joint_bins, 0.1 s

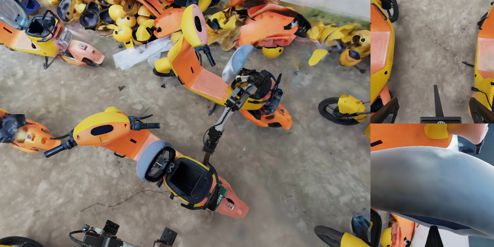R joints -107 121 86 14 -70 -107, -2 -916 826, 80 -58 -12, 7 -10 99, 0. L joints 12 77 97 -84 6 11, 274 422 913, 44 0 -90, 0 -100 0, 93. Camera -67 223 2092, 19 -39 -90, -90 -43 0

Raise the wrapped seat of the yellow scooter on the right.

135 130 133 124 132 128 0 128 128 128 128 128 128 255
